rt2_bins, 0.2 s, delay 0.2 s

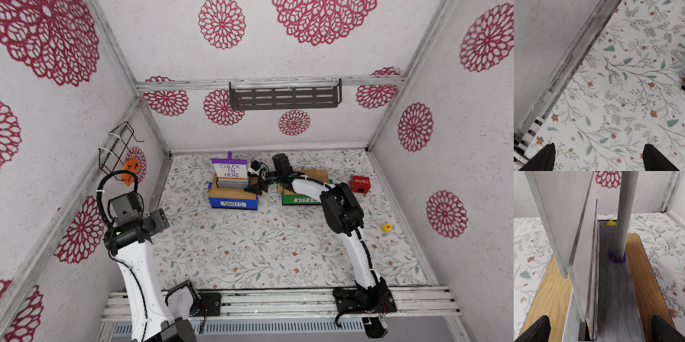R 454 108 120, 7 95 -31, 100 -8 -1, 80. L 208 423 229, 50 29 -82, 50 -86 0, 72. Camera -115 52 888, 64 1 -77, -2 -100 -3

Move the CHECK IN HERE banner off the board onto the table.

0 128 128 128 128 128 128 203 128 128 128 128 128 128 57
